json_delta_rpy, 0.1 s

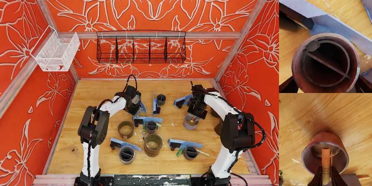R 341 -265 78, -2 2 -100, -52 -86 -1, 16. L 423 110 46, 31 -21 -93, -54 -84 0, 91. Camera -126 68 894, 64 0 -77, 0 -100 0

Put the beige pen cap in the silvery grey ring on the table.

{"right": {"position": {"x": -0.1, "y": -0.3, "z": -4.0}, "rotation": {"roll": 0.0, "pitch": -0.1, "yaw": 0.0}, "grip": 0.00}, "left": {"position": {"x": 1.7, "y": -0.9, "z": -1.2}, "grip": 1.00}}
